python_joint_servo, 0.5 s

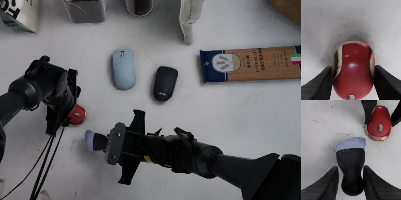R joints 54 109 -47 -50 -18 27, 206 85 67, 20 70 -69, 98 -18 11, 28. L joints -21 109 -57 0 43 -94, 295 203 24, -2 1 -100, 97 -24 -2, 50. Camera 20 -10 987, 31 1 -95, 3 -100 0
right.servo_j([0.947, 1.902, -0.814, -0.870, -0.320, 0.468])
right.gripper.move(0.028)
left.servo_j([-0.366, 1.909, -0.988, -0.001, 0.755, -1.649])
left.gripper.move(0.050)

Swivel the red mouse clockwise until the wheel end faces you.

right.gripper.move(0.000)
left.servo_j([-0.401, 1.885, -0.951, 0.016, 0.737, -0.538])
left.gripper.move(0.039)
